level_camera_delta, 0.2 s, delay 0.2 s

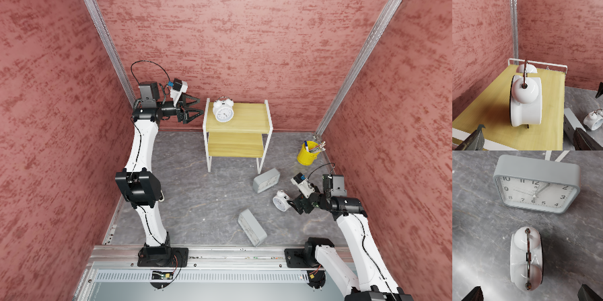R 317 728 346, -39 77 50, 78 -1 63, 76. L -100 454 602, 96 8 26, 26 -2 -97, 75. Camera 881, 2 77 64, 100 -2 0

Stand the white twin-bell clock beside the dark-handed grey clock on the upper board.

R486552512508501506501 L500502502499500500501
